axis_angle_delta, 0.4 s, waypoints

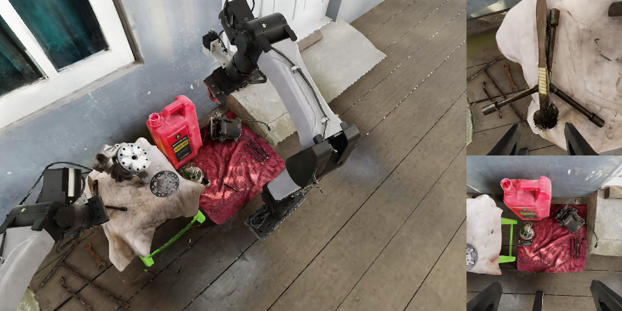R 279 -336 528, 50 3 -87, 3 -100 -1, 92. L 294 125 349, 36 -8 -93, -25 -97 -1, 48. Camera -120 -17 1014, 39 -34 -85, -66 -75 -1

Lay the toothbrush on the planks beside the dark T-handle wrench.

left position: 0.0 -0.1 -3.4; rotation: -0.67 -0.74 0.01 1.4; gripper: 4.8
